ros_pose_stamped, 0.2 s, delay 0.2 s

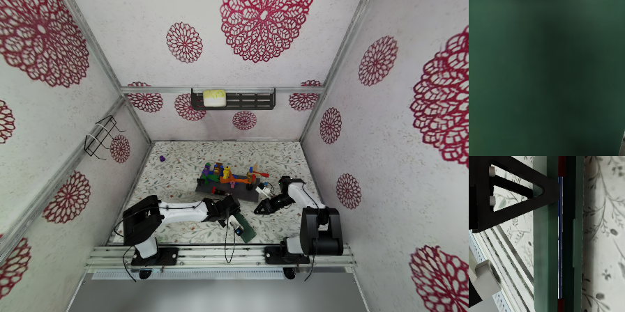R 171 -180 114, -15 76 -63, 39 -54 -75, 40. L 184 -52 39, 27 -36 -89, -52 72 -45, 69. Camera -118 -61 887, 64 -1 -77, -1 -100 0
right_pose: {position: {x: 0.1710, y: -0.1798, z: 0.1136}, orientation: {x: -0.876, y: -0.215, z: -0.021, w: 0.431}}
right_gripper: {position: 0.0401}
left_pose: {position: {x: 0.1840, y: -0.0523, z: 0.0385}, orientation: {x: -0.300, y: 0.925, z: -0.218, w: 0.077}}
left_gripper: {position: 0.0694}

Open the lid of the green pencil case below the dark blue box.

right_pose: {position: {x: 0.1710, y: -0.1798, z: 0.1136}, orientation: {x: -0.876, y: -0.215, z: -0.022, w: 0.431}}
right_gripper: {position: 0.0398}
left_pose: {position: {x: 0.1818, y: -0.0485, z: 0.0374}, orientation: {x: -0.295, y: 0.893, z: -0.320, w: 0.112}}
left_gripper: {position: 0.0581}
